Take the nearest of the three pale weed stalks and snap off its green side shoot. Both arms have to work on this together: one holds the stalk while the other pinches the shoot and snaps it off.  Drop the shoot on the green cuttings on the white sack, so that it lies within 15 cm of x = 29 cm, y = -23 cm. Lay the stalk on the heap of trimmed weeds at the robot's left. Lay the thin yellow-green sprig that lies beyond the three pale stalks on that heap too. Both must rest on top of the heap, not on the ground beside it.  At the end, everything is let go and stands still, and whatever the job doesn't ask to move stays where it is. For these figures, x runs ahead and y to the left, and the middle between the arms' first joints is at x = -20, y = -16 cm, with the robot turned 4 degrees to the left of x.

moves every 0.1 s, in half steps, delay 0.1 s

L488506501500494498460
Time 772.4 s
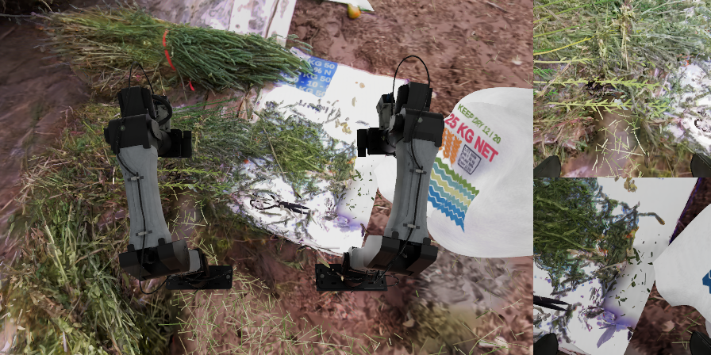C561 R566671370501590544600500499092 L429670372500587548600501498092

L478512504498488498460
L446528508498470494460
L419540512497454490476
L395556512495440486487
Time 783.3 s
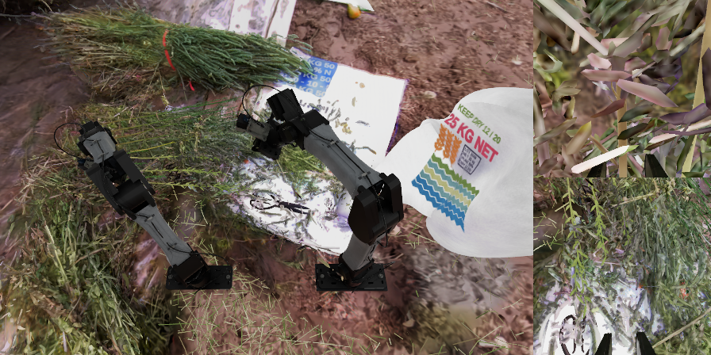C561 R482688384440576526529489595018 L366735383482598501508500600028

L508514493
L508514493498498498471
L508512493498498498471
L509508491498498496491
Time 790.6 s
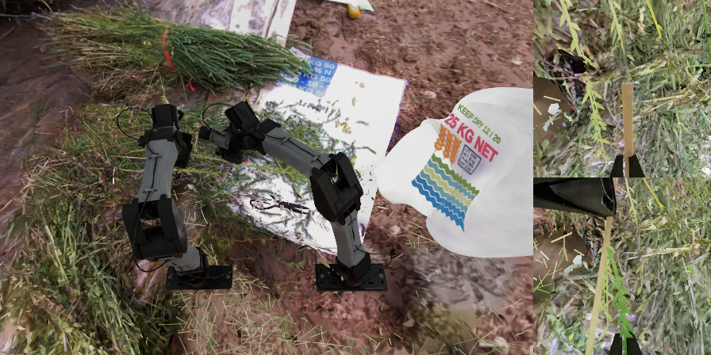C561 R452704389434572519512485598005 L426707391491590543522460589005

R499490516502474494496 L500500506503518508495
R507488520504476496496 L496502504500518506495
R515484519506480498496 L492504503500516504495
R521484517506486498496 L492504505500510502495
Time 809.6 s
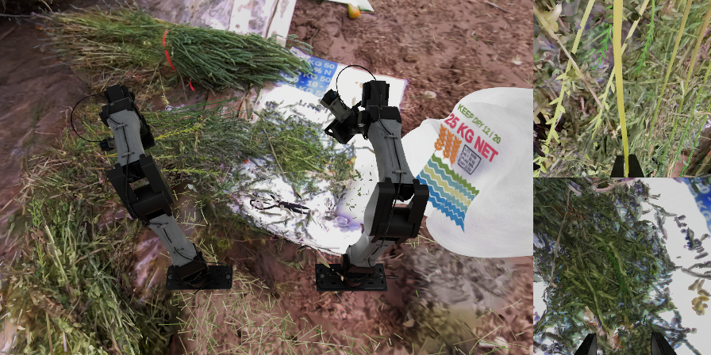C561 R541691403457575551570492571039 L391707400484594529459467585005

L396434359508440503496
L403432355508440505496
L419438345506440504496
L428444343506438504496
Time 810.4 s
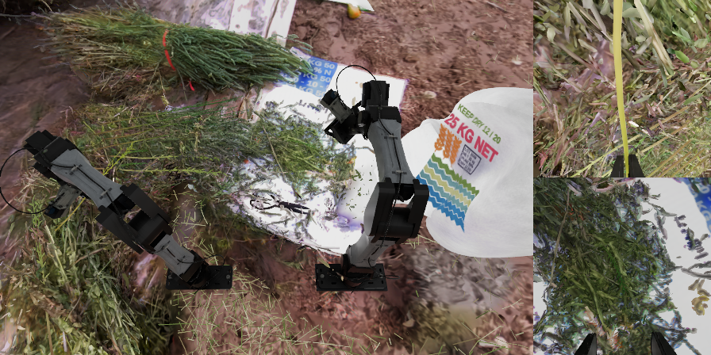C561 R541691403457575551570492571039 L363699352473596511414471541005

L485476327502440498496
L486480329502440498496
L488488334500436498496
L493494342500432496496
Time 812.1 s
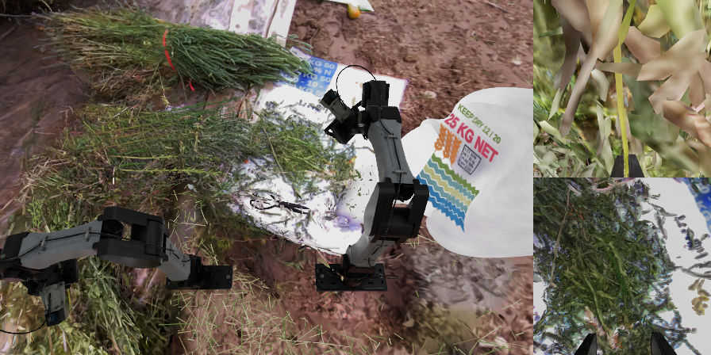C561 R541691403457575551570492571039 L358713292484598492407482468005

L500492500
L498492500
L498492500
L498492500
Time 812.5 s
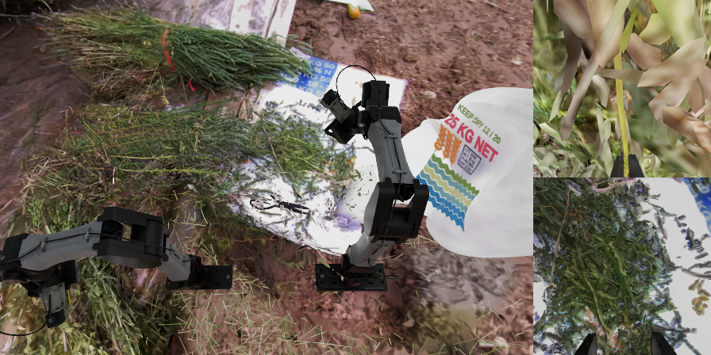C561 R541691403457575551570492571039 L358713292484598492407482467005

L498492500
L498492500
L498492500
L498492500
L500494500
L498496500
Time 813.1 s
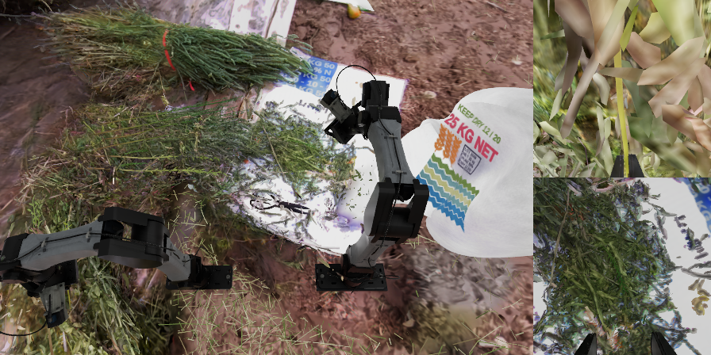C561 R541691403457575551570492571039 L358712292483598493407482467005

hold
hold
hold
L498498500500500500536
L498498500500500500536
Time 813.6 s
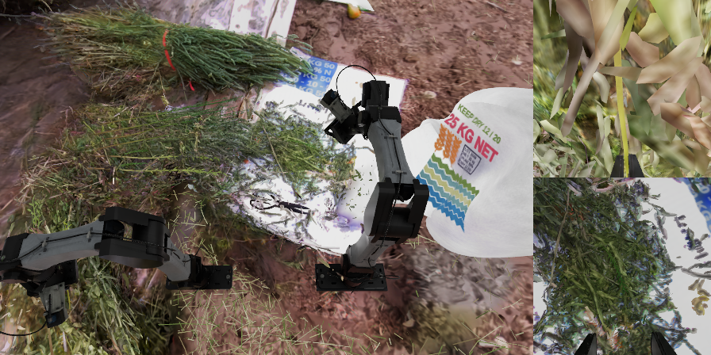C561 R541691403457575551570492571039 L358712292483598493407481467011

L498498500500500500522
hold
hold
hold
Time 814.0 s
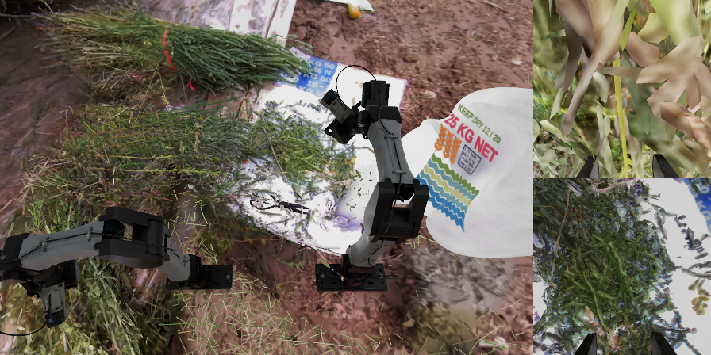C561 R541691403457575551570492571039 L358712292482598493407481467039

L504482502
L508466501
L508418503496500502500
L508378503492502505500
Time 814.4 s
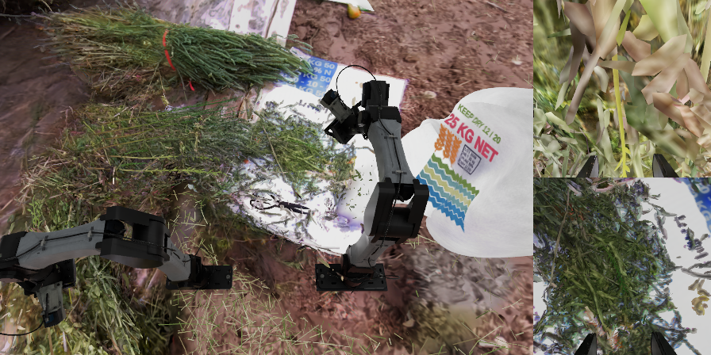C561 R541691403457575551570492571039 L359708292483598493407482467039

L490350495477508518500
L473348486462514527500
L475390488461516521500
L481428485467512510500
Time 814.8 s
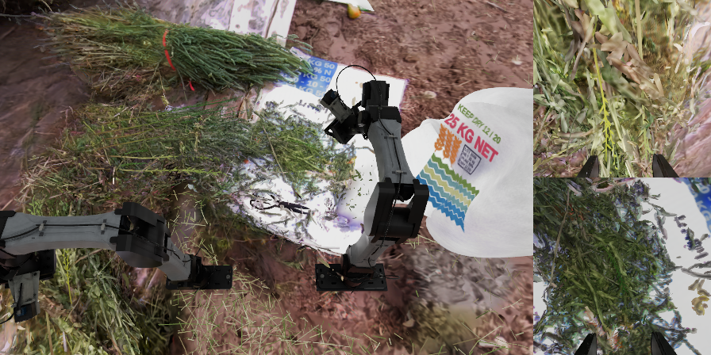C561 R541691403457575551570492571039 L358683291472595484409469472039

L491476487478508500500
L491500491484506495500
L494514496489506491500
L494516500491504491500
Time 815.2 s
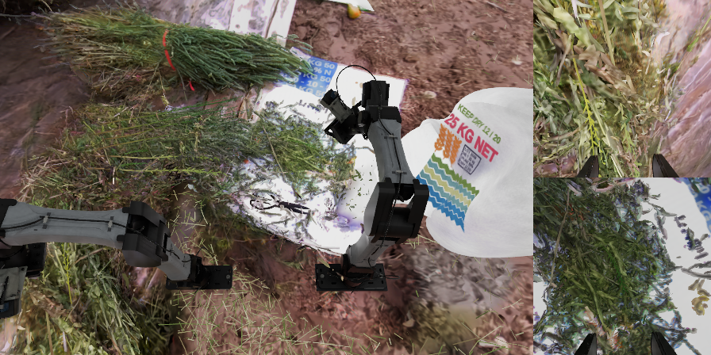C561 R541691403457575551570492571039 L357675289467591476410462478039

L492516501493504492500
L494514502493504492500
L496512500496504494500
L498508500
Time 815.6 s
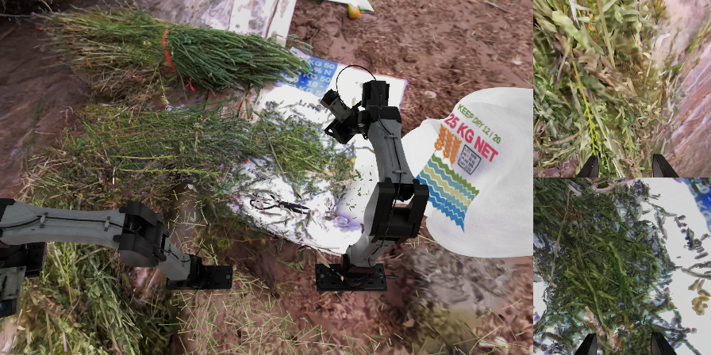C561 R541691403457575551570492571039 L356676289468591475409463479039

L500504500
L500504500
L500504502
hold
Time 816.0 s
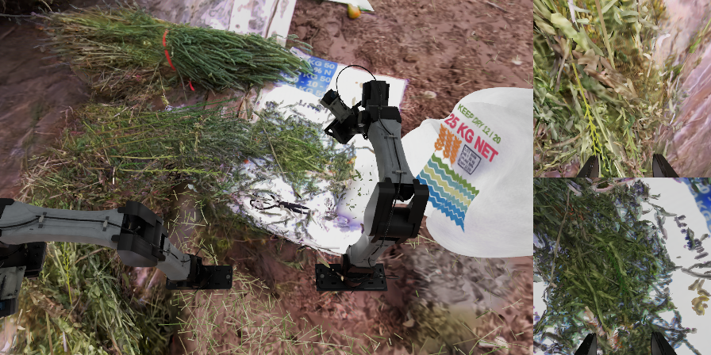C561 R541691403457575551570492571039 L356676289469591474409464481039

hold
hold
hold
hold
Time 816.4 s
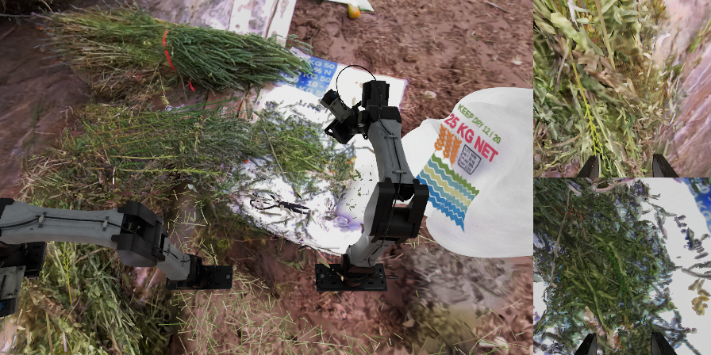C561 R541691403457575551570492571039 L356676289469591474409464481039

hold
hold
hold
hold
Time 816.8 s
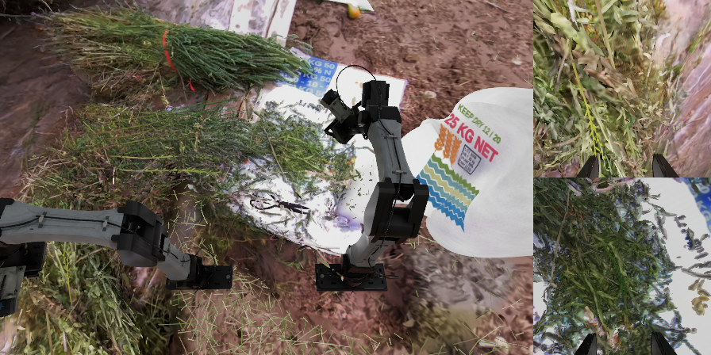C561 R541691403457575551570492571039 L356676289469591474409464481039

hold
hold
hold
hold
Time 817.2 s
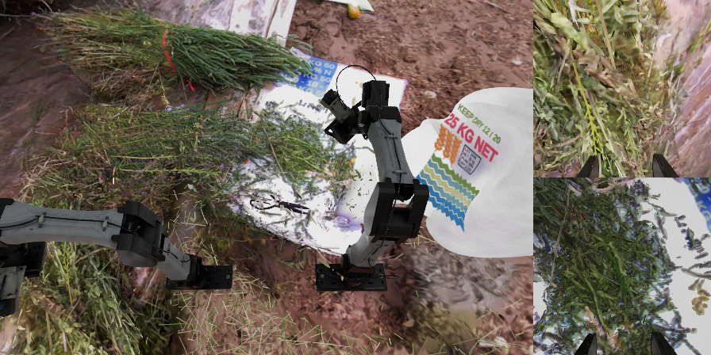C561 R541691403457575551570492571039 L356677289469592474409464481039

done
